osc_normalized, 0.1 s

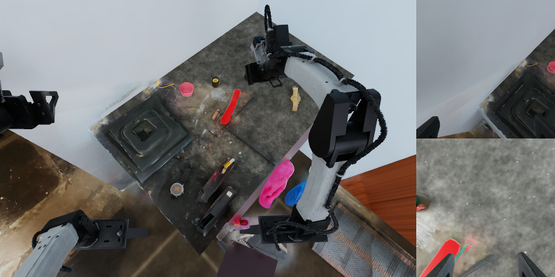R 528 -224 100, 49 13 -86, 25 -97 0, 63. L 279 356 312, 84 0 -54, -1 -100 -1, 94. Camera 1 -2 704, 41 -6 -91, -3 -100 6

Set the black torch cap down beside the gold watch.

[0.012, 0.083, -0.011, -0.002, 0.003, 0.023, -0.36, 0.000, 0.000, 0.000, 0.000, 0.000, 0.000, -1.00]
